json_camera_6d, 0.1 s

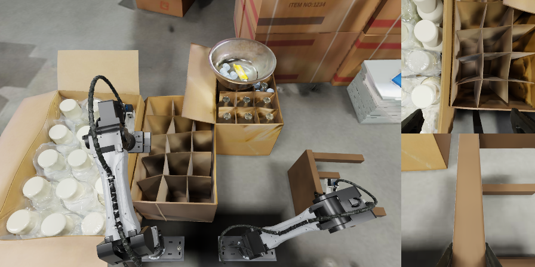R 539 276 1033, 0 -25 97, 100 4 1, 30. L -223 33 757, -3 9 100, 100 -1 3, 93. Camera 1286, 0 -55 -84
{"right": {"position": [0.539, 0.276, 1.033], "rotation": [0.042, -0.967, -0.253, 0.999, 0.042, 0.007], "gripper": 0.030}, "left": {"position": [-0.223, 0.033, 0.757], "rotation": [-0.016, -0.996, 0.087, 0.999, -0.013, 0.032], "gripper": 0.093}}

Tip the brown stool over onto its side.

{"right": {"position": [0.512, 0.288, 1.041], "rotation": [0.146, -0.964, -0.222, 0.986, 0.123, 0.115], "gripper": 0.069}, "left": {"position": [-0.223, 0.032, 0.757], "rotation": [-0.016, -0.996, 0.086, 0.999, -0.013, 0.032], "gripper": 0.093}}
